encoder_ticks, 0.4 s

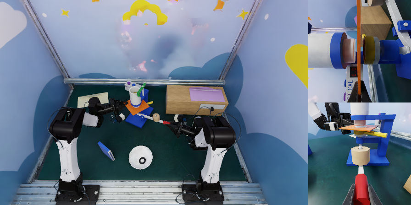R joints 2 115 28 73 -62 -11, 350 -153 92, 45 89 -10, 89 -45 -2, 20. L joints -6 125 60 65 61 90, 464 105 147, 39 -92 0, 0 0 -100, 3. Camera -131 -47 880, 63 -2 -77, -1 -100 2
2068,3353,2363,2883,1338,1918,20,1977,3471,2726,2790,2737,3068,3

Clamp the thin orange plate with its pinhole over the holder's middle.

2082,3373,2384,2771,1381,1821,9,1976,3471,2727,2788,2737,3068,0
